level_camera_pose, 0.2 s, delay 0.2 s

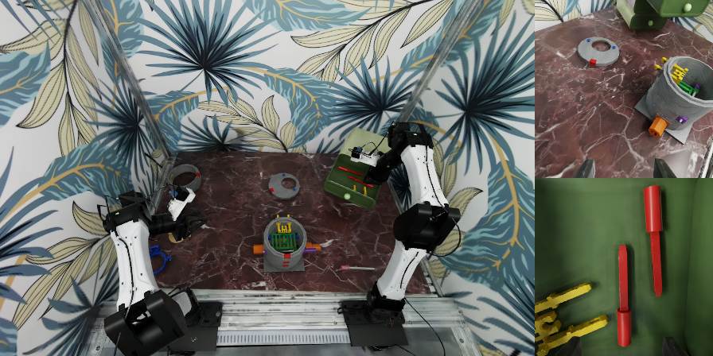R 404 665 535, -14 96 25, 51 -15 84, 55. L -202 637 335, 74 50 46, 61 -19 -77, 40. Camera 890, 1 79 61, 100 -2 0
R601666384486596525551485584055 L449659334574550546561481423040

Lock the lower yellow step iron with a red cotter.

R601668385483595525550486586055 L449659334574550546561480423040
